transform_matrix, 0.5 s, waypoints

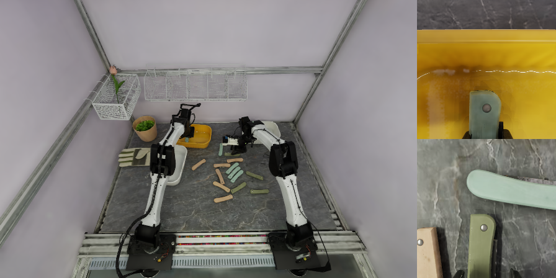R 477 -93 33, 1 44 -90, 100 -2 0, 35. L 609 188 38, 47 -4 -88, -11 -99 -1, 23. Camera -124 70 875, 64 -1 -77, -2 -100 1
right matrix: 0.016 1.000 0.012 0.477 0.900 -0.020 0.436 -0.093 0.437 0.003 -0.900 0.033; gripper: 0.035
left matrix: 0.877 -0.110 0.467 0.609 -0.101 -0.994 -0.044 0.188 0.469 -0.009 -0.883 0.038; gripper: 0.023

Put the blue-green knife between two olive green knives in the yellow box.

right matrix: 0.028 1.000 -0.002 0.476 0.903 -0.024 0.429 -0.087 0.429 -0.014 -0.903 0.012; gripper: 0.036
left matrix: 0.882 -0.109 0.458 0.608 -0.100 -0.994 -0.044 0.187 0.460 -0.007 -0.888 0.024; gripper: 0.000
